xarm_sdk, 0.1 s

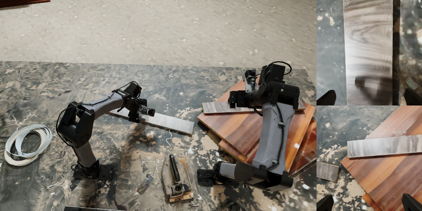R 271 -360 300, 46 -1 -89, 0 -100 1, 92. L 317 87 51, 9 -40 -91, -95 24 -20, 92. Camera -116 -23 897, 51 2 -86, 4 -100 0
right.set_servo_cartesian([271.3, -360.2, 300.3, 179.5, -27.2, 0.2])
right.set_gripper_position(850)
left.set_servo_cartesian([317.1, 87.2, 51.3, -167.9, -20.9, -108.5])
left.set_gripper_position(850)

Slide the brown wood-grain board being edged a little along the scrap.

left.set_servo_cartesian([319.9, 85.7, 36.9, -167.1, -21.1, -108.4])
